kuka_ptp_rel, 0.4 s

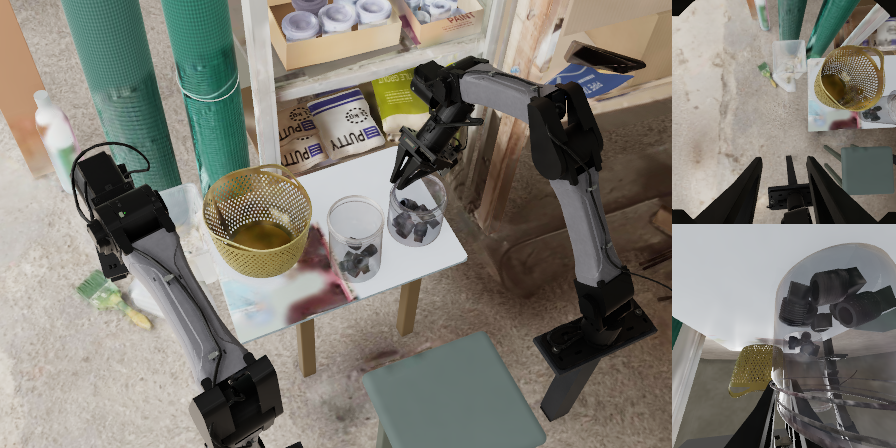R joints 10 127 105 -69 -44 89, 397 -137 430, -14 69 -71, -98 -18 1, 16. L joints 10 78 100 -85 9 12, 280 357 640, 45 -6 -89, -8 -100 3, 49. Camera -409 373 1566, 54 -25 -80, -42 -91 0

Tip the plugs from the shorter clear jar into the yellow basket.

R: GRIP(13.7)
L: PTP_REL {A1 0.06, A2 0.24, A3 0.32, A4 -0.29, A5 0.08, A6 -0.01}
L: GRIP(50.0)
